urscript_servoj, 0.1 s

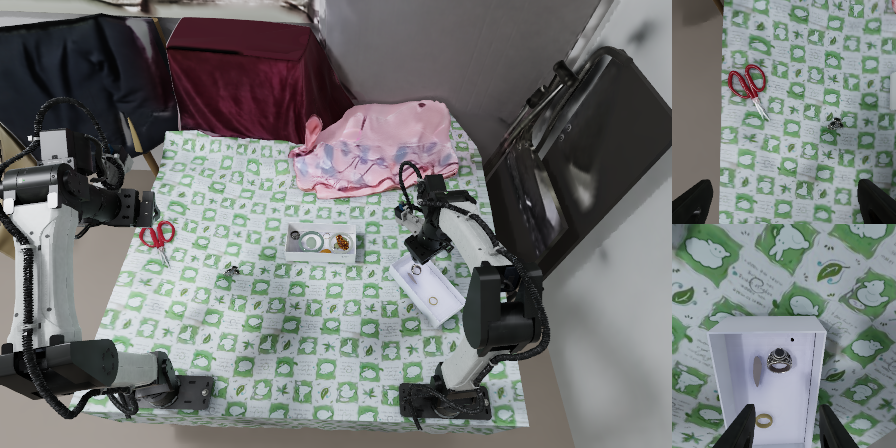R joints 8 97 74 -62 2 -29, 323 -272 99, 10 -2 -99, 59 -80 7, 42. L joints 13 78 97 -84 7 11, 279 355 297, 45 -1 -89, 2 -100 2, 94. Camera -148 -49 932, 55 0 -83, 3 -100 3
servoj([0.1317, 1.6894, 1.2927, -1.0749, 0.0279, -0.5056]) # right
rq_move(142) # right
servoj([0.2347, 1.3593, 1.7013, -1.4579, 0.1187, 0.1849]) # left
rq_move(0) # left

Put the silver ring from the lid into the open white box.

servoj([0.1587, 1.7464, 1.2266, -0.9732, 0.0541, -0.5315]) # right
rq_move(145) # right
